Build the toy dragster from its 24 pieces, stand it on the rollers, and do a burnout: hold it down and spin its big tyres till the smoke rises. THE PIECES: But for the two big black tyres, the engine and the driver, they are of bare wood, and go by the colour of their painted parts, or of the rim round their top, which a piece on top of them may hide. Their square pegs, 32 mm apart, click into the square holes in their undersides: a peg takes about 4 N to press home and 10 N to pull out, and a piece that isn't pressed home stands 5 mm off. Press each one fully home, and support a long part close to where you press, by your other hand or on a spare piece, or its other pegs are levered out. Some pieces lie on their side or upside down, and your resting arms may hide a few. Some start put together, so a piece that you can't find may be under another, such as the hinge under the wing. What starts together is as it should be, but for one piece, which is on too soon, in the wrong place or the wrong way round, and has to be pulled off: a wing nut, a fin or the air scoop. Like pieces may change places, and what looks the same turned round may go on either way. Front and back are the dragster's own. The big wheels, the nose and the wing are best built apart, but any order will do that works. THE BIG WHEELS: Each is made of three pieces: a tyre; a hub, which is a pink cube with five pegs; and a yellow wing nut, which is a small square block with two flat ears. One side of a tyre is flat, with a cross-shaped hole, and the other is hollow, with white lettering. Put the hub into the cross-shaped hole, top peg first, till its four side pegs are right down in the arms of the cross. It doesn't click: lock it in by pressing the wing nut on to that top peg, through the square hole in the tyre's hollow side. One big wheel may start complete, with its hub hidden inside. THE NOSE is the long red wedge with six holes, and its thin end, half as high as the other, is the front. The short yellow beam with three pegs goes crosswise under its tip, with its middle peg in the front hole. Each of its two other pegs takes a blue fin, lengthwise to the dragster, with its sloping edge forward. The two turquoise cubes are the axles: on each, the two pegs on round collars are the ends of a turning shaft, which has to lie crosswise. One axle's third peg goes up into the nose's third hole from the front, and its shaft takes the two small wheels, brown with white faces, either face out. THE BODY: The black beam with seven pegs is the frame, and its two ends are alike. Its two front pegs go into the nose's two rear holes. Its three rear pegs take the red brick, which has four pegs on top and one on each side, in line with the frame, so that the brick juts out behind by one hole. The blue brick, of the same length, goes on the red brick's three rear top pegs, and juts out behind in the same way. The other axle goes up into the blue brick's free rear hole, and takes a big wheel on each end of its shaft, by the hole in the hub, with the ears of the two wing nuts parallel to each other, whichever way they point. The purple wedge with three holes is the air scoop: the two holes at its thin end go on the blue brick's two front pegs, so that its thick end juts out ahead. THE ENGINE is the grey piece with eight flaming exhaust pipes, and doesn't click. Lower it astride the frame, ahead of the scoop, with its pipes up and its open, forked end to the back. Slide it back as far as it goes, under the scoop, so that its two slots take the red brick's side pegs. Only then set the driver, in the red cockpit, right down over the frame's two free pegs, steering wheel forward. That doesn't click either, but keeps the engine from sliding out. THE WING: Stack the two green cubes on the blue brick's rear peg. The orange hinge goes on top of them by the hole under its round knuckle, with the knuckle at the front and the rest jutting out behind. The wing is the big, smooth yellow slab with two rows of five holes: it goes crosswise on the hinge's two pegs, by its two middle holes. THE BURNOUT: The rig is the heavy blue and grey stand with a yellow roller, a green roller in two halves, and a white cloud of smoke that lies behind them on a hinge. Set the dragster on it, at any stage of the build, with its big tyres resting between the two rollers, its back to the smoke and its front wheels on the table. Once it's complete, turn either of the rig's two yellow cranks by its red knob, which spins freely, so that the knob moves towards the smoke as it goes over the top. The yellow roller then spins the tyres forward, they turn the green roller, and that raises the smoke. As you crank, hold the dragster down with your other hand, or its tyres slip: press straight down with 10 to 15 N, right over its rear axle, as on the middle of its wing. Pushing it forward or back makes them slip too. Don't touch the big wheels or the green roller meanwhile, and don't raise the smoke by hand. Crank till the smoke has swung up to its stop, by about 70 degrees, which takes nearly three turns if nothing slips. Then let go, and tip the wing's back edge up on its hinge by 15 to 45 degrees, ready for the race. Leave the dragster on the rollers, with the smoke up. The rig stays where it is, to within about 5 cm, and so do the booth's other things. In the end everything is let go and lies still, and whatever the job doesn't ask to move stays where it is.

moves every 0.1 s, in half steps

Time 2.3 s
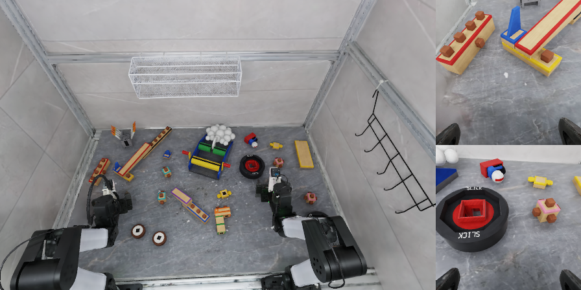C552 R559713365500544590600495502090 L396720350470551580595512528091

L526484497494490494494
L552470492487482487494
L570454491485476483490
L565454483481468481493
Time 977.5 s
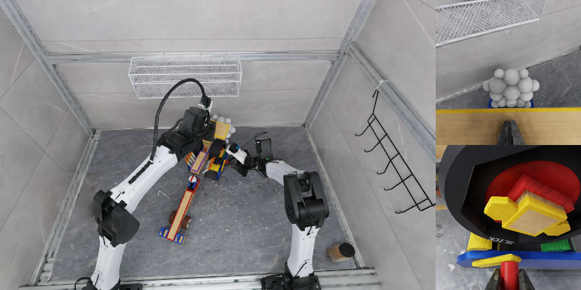C552 R513711385419550532535498594015 L494657397529547583595500468000

R519566521490506494490 L498516496
R519564519490506494490 L498516496
R515556519490504498490 L496516498
R511546517492504498490 L498516498
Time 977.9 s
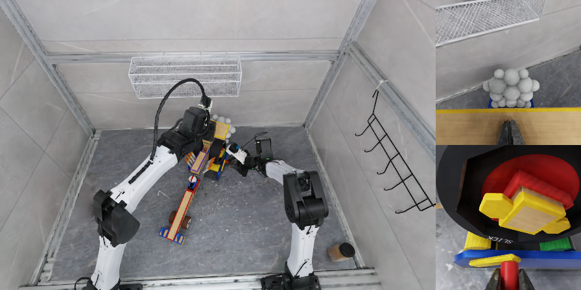C552 R514711386419550531535498594015 L494657397529547583595500468000

R507540514494502500490 L498516496
R505534514 L498516496
R503530514496500502490 L498516496
R499524514496498504490 L498516496
R497520514498498506490 L498516496
R497520514498498506490 L496516498
R497520514498498506490 L496516498
R497522514498498506490 L498516496
R497520514498498506490 L498516496
R497520514 L498516496
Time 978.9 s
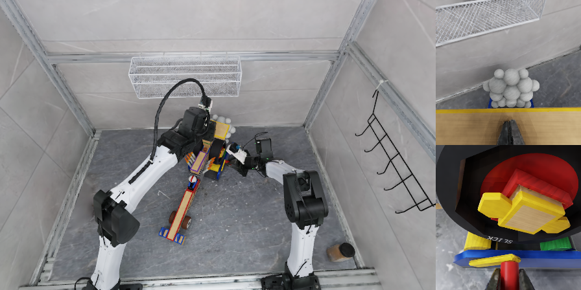C552 R514711386419550531535499594015 L494657397529547583595500468000

R497520514 L498516496
R497520512 L498516496
R497520514 L498516496
R497516512 L496516498
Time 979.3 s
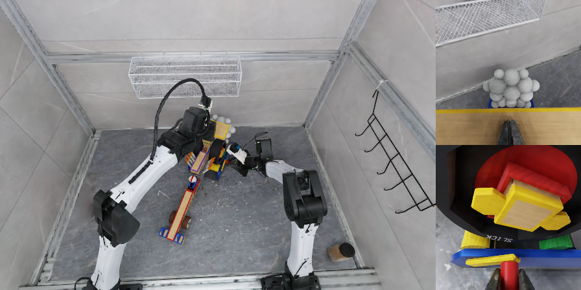C552 R514712386419550531535500594015 L494657397529547583595500468000

R496512508 L496516498
R496512508 L498516496
R496512508 L498516496
R496512508 L498516496
R496512508 L498516498
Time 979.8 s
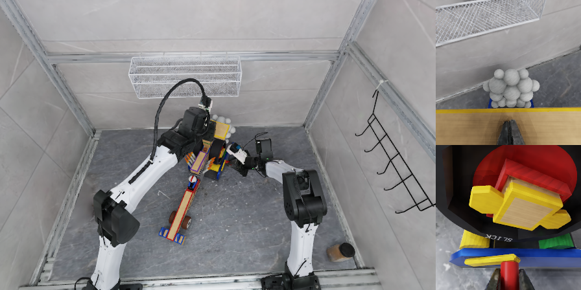C552 R514713387419549530535501594015 L494657397529547583595500468000

R496508508 L498516496
R496504506 L498516496
R496498504 L498516496
R496496504 L498516496
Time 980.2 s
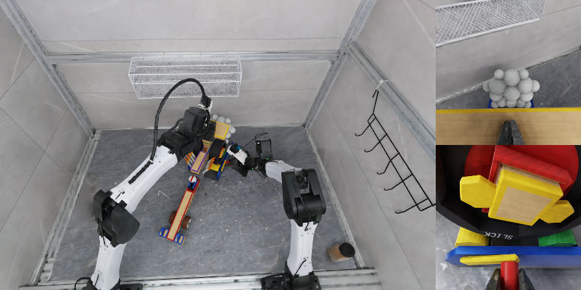C552 R514714387418549530535502594015 L494657397529547583595500468000

R496496504 L496516498
R496496504 L496516498
R496496504 L498516496
R494496504 L498516496
R496496504 L498516496
R496494504 L498516496
R496494502 L498516496
R496494502 L498516496
R502524498496500496490 L498514498
R508552494490504492490 L498514498
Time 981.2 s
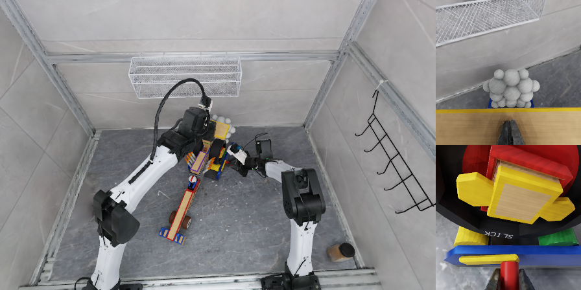C552 R514715387418549530535502594015 L494657397529547583595500468000

R512572491486506489490 L500512498
R511590476481506485490 L500512498
R510604464475506483490 L500512500
R510598462477506481490 L500512500
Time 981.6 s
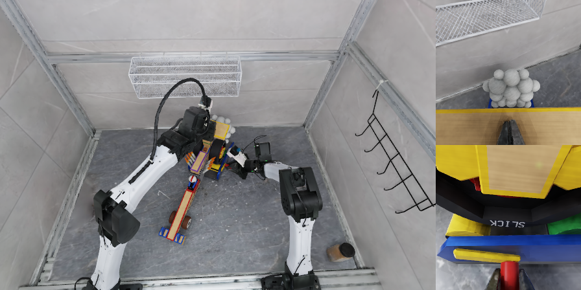C552 R514721386417549526535509593015 L494657397528548583595500468000

R506596456479504483490 L500512500
R500592450481502483490 L500512498
R497586444483500485490 L500512498
R493580440483498487490 L500512500
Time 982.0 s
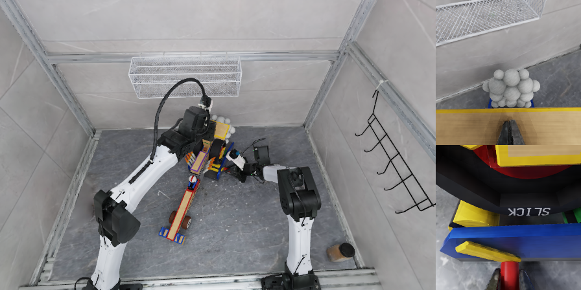C552 R513724383416549525534511593015 L494657397528548583595500468000

R492558452492498490490 L498512500
R494540466498498490490 L498512500
R495534472500498490490 L500512498
R499526480503500488490 L500512498
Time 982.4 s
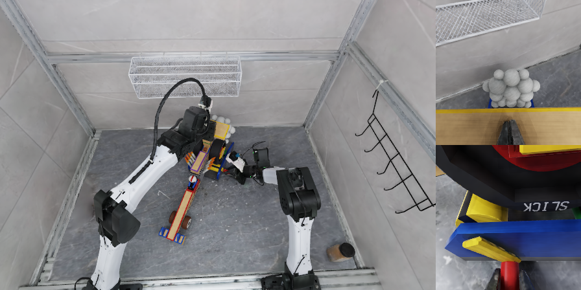C552 R512725382416547525534510594015 L494657397528548583595500468000

R501520488505500488490 L500512498
R500516492507502488490 L500512500
R502512496509502488490 L500512500
R504508500513502489490 L500512500
R504504504515502489490 L500512500
R506500508517502489490 L500512500
R505496512519504489490 L500512498
R506496510519504489490 L500512498
R504498510519502489490 L498512500
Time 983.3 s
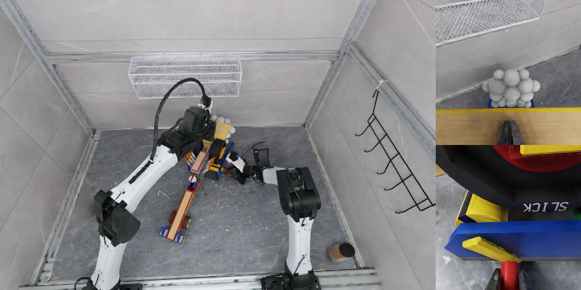C552 R512725382416547526534509594015 L494657397528548583595500468000

R504498510516504491490 L498512500
R504498510516504491490 L500512498
R504498510516502491490 L500512498
R504498508517502489490 L500512498
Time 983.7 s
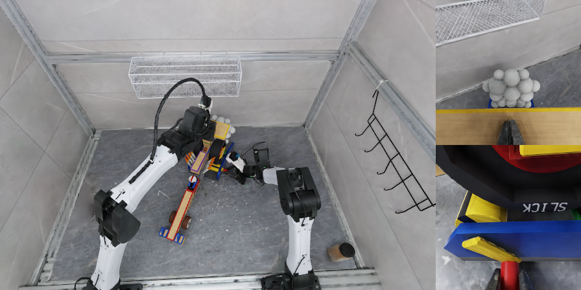C552 R512725383416547526534509594015 L494657397528548583595500468000

R504498508517502489490 L498512500
R502498508517502489490 L500512498
R504498508517502489490 L500512498
R504498508517502489490 L500512498
R504498508516502491490 L498512500
R502498508514502491490 L498512500
R502498508515502489490 L500512500
R502498508515502489490 L500512498
R493512484506500490490 L500522498
R484528457498496492490 L498532496492500506500
R482532451494496492490 L498536496492500506500
R473530431490492494490 L496538494490500508500
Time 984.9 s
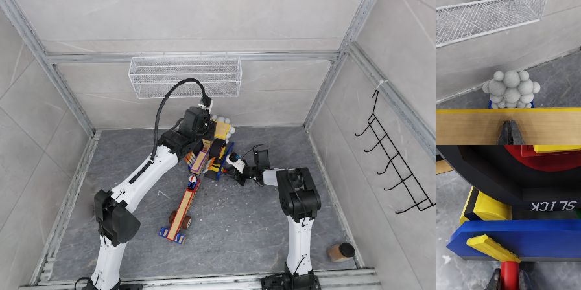C552 R512725382415546527534506594015 L495657398528547584595500468000

R466528416486490497490 L496542492488500507500
R468526420484490497490 L494542492488500507500
R467510426490490498490 L494542494488500507500
R465496432496488500490 L494542494488500507500
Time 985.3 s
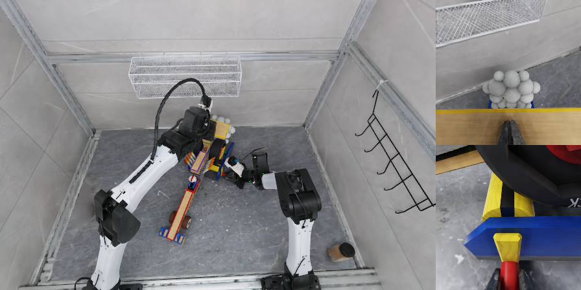C552 R511726378415546527534507594015 L495657398528547584595500468000

R467496434494488500490 L496542492488500507500
R474490451498490498490 L496532494492500506500
R482486465504494496490 L498522494494500504500
R487488471504496496490 L496518496
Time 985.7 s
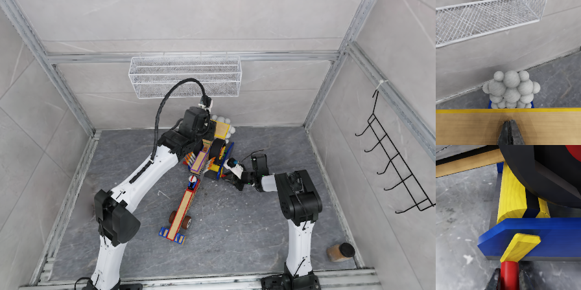C552 R510725376415546528534506594015 L495657398528547584595500468000

R491490476504498494490 L496512496496500504500
R495492482504500492490 L496510496498500502500
R499492486506500492490 L498504496
R502494490506502490490 L498502498498500500500
R504494492506504490490 L498500496
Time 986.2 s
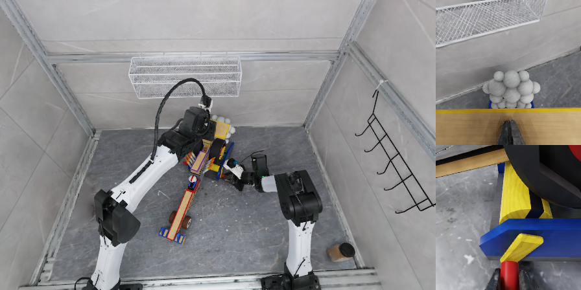C552 R510725376416546528534505594015 L495657398528547584595500468000

R504494492506504490490 L498500496
R504494492506504490490
R504494492506504490490
R504496492506504490490
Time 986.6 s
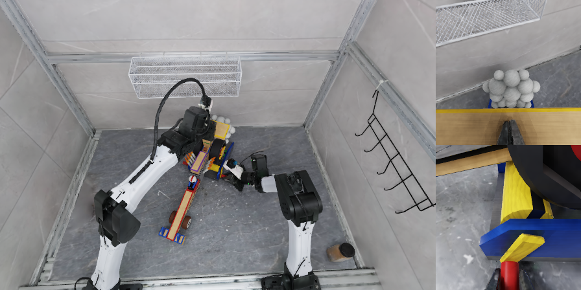C552 R510725375416546529534502594015 L494657398528547583595500468000

R504496492502504490490
R504496494500504492490
R506496496498504494490
R506496496498502494490
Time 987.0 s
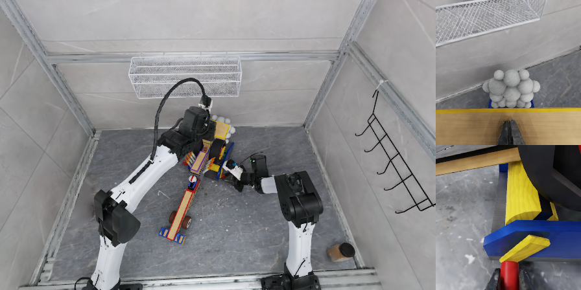C552 R509725375417547530534500594015 L494657397528548583595500468000

R504496496498502496490
R504496496498502496490
R504496496498502496490
R506496496498502496490
R506496496498502496490
R504496496
R502496494
R502496494496502496526 L500476502508500496500
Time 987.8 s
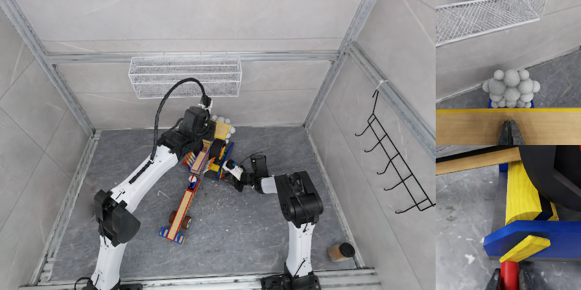C552 R509725375417547530534500594017 L494657397528548583595500468000

R504496496496502496526 L502452504514500491500
R504498496496502496520 L502430504521498487500
R504506496494504498500 L500408506527498483500
R523500483492502498500 L500410506527498483500
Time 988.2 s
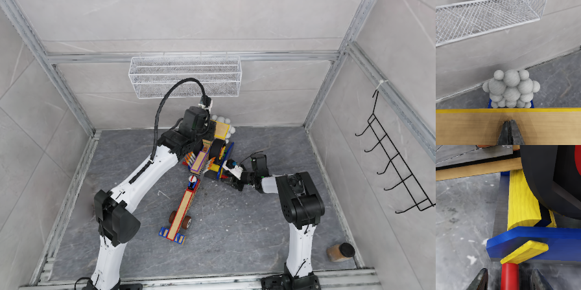C552 R509723375417547530533498594039 L494657397528547583595500468000

R541490470492500500500 L500410506527498483500
R554476462492498500500 L502410506527500483500
R562468467492498502500 L500410504527500483500
R547452480494498502507 L500410504527498483500
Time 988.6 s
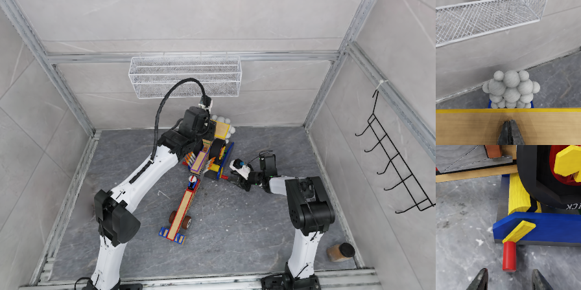C552 R518717372417546531533496594040 L495657398528547584595500468000

R529442485496496504507 L500410504525498483500
R514440491496496504500 L498410502525498485500
R504428502496498508512 L498410502525500485500
R501418512494500510512 L500410502525500485500
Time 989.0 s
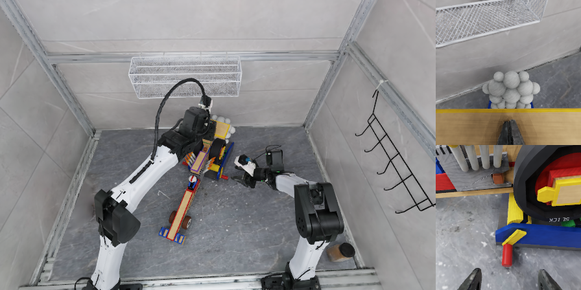C552 R520707372416544531531494595053 L495657398528546584595499468000

R497414514493500512506 L500410502525500485500
R497410516491500514514 L498410502525500485500
R497412514491500516514 L498410502525500485500
R497414516489500516508 L498410502525498485500
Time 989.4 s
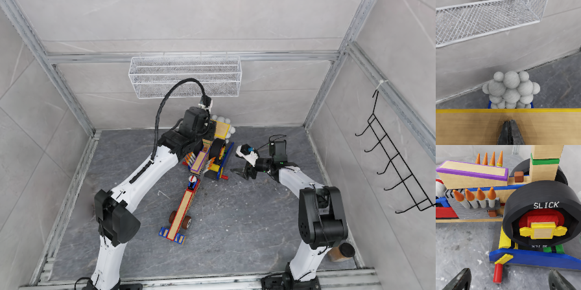C552 R519692375413538531530492595070 L495657398528546584595499468000

R497412516491500516515 L500410500525500485500
R495410518493500516514 L500410502525500485500
R495410516495500516507 L498410502525500485500
R497408520495500516500 L500410502525498485500
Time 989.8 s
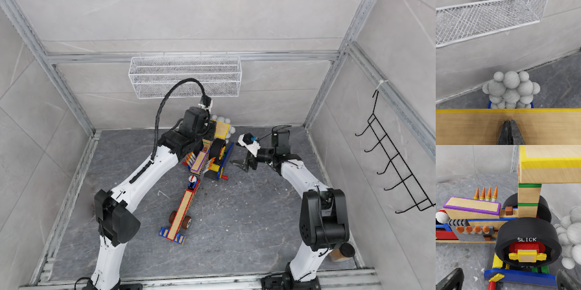C552 R518680378410532531529491595083 L495657398528546584595499468000

R497406524495498516500 L500410502525500485500
R499428520493500512500 L500410502525500485500
R499444520492500510500 L498410502525500485500
R499460520488500509500 L500410502525500485500
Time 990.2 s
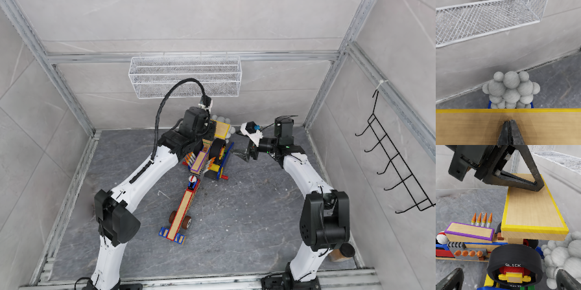C552 R517665381408524530528487595083 L495657398528546584595499468000

R499454526495500512500 L498410502525498485500
R497454532501500512500 L498410502525498485500
R499478530500500508500 L500410502525500485500
R501488532498500508500 L498410502525500485500
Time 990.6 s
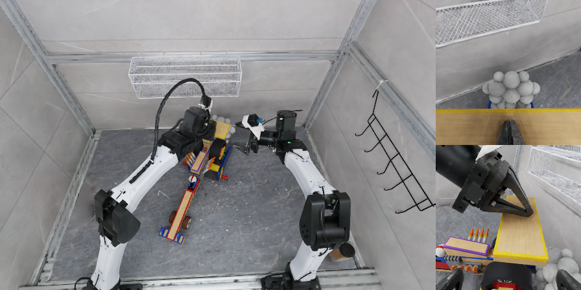C552 R516657383406518529526482595083 L495657398528546584595499468000

R501494532496500508500 L500410502525500485500
R499506528492504504500 L500410502525500485500
R499516522490506500500 L500410502525498485500
R499518520490506500500 L498410502525498485500
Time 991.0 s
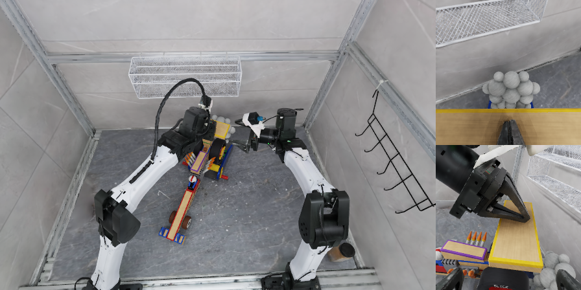C552 R516655384406516529526481595083 L495657398528546584595499468000

R501518520490506500500 L498410502525498485500
R501518520490508500500 L498410502525500485500
R501518520490508500500 L498410502525500485500
R501518520490508500500 L498410502525500485500
R503520520490508500500 L500410502525500485500
R503520520488508499500 L500422500521500487500
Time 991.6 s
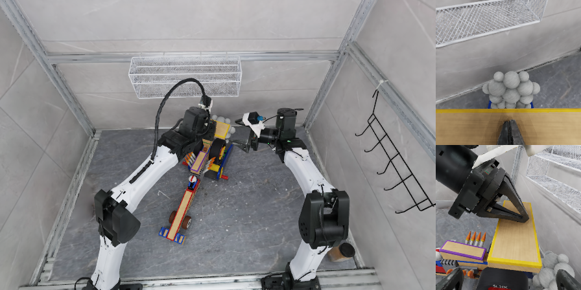C552 R516655384406516529526481595083 L495657398528546584595499468000

R503520518490506500500 L500432500519500489500
R501520518490506500500 L500440502516500491500
R501518518490506500500 L498446500514500491500
R501518516490506500500 L498452500512500493500
R501518516492506500500 L500458500512500493500
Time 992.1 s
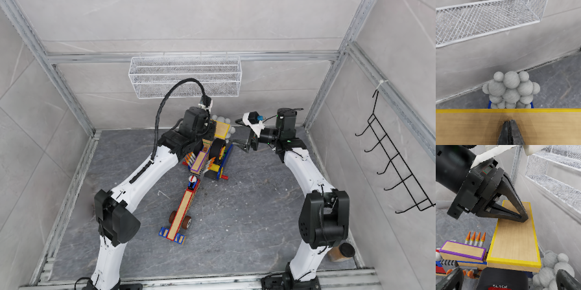C552 R516655384406516530527482595083 L495657398528546584595499468000

R501518516492504500500 L500464498510500494500
R501518516492504500500 L500470498508500494500
R501520516492504500500 L498470500508500496500
R501520516492504500500 L498470500508500496500
R501520516492504500500 L498468500508500494500
R501520516492504500500 L498468500508500494500
R501520516492504500500 L500468498508500496500
R499516514492504500500 L500468498508500494500
R500508510494504500500 L500468498508500494500
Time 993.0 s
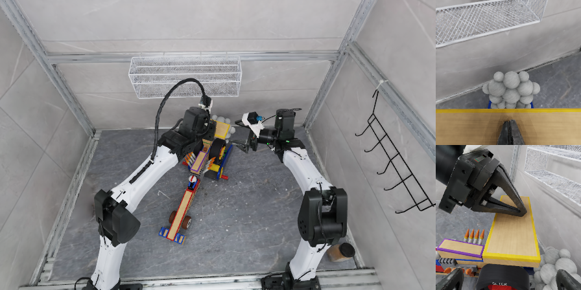C552 R516658386406518530528485595083 L495657398528546584595499468000

R500498506 L498468500508500494500
R502494502 L498470500508500496500
R502494502 L498468500508500494500
R500494502 L500470498508500494500
R500494502 L500470498508500496500
R500494502 L500470498508500496500
R500494502 L498468500508500494500
R500494502 L498470500508500494500
R500494502 L498470500508500496500
R500494502 L500468498508500496500
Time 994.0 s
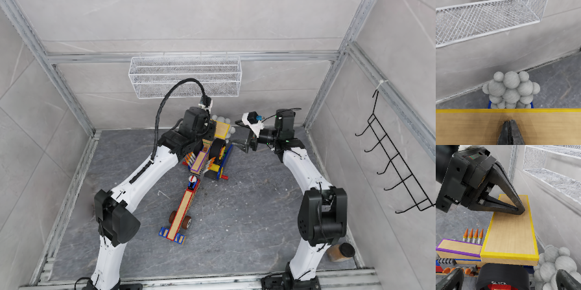C552 R516658386407518531529486595083 L495657398528546584595499468000

R500494500 L500468500508500494500
R500496500 L498470500508500494500
L498470500508500494500
L500470498508500496500
L500444500516500491500
L498418502523498485500
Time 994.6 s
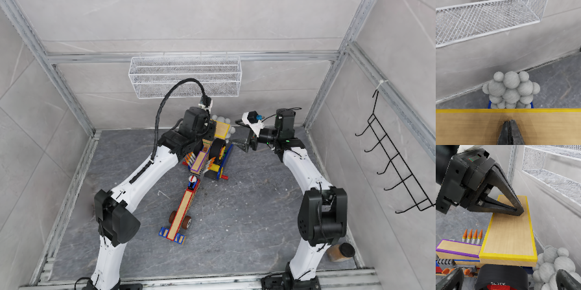C552 R516658387407518531529486595083 L495657398528546584595499468000

L496412504525498483500
L498404502527498483500
L498404502527498483500
L500406502527498483500
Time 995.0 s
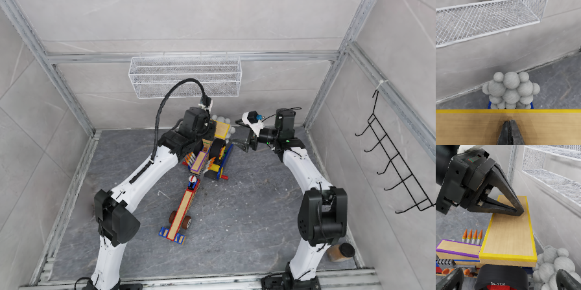C552 R516658387407518531529486595083 L495657398529546584595499468000

L498406502527498483500
L498406502527498483500
L496406502525498483500
L496406502525498483500
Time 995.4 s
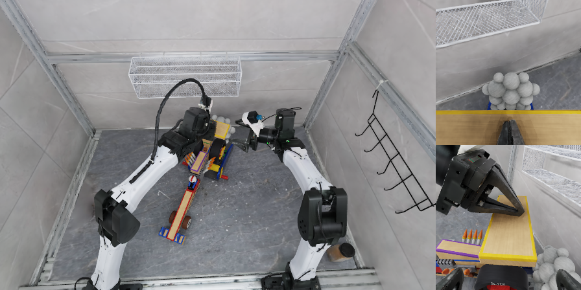C552 R516658387407518531529486595083 L495657398529546584595499468000

L496406502525498483500
L498406500525500483500
L498406500525500483500
L498406500525500483500
L498406500525498483500
L498406500525498483500
L498408500525498485500
